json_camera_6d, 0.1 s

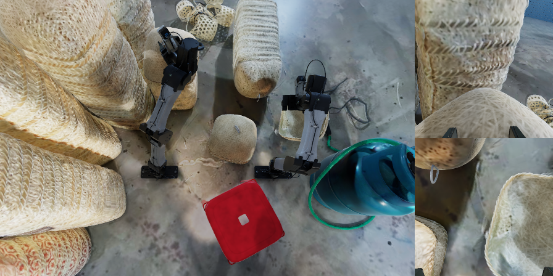R 397 -161 1045, -2 -13 99, 100 0 2, 92. L -171 -388 897, -59 -72 36, 78 -63 2, 42. Camera 1237, 0 -32 -95
{"right": {"position": [0.397, -0.161, 1.045], "rotation": [0.004, -0.992, -0.127, 1.000, 0.002, 0.016], "gripper": 0.092}, "left": {"position": [-0.171, -0.388, 0.897], "rotation": [-0.215, -0.292, -0.932, 0.778, -0.628, 0.017], "gripper": 0.042}}

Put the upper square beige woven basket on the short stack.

{"right": {"position": [0.397, -0.161, 1.045], "rotation": [0.004, -0.992, -0.128, 1.000, 0.002, 0.016], "gripper": 0.092}, "left": {"position": [-0.170, -0.401, 0.940], "rotation": [-0.203, -0.367, -0.908, 0.784, -0.616, 0.073], "gripper": 0.000}}
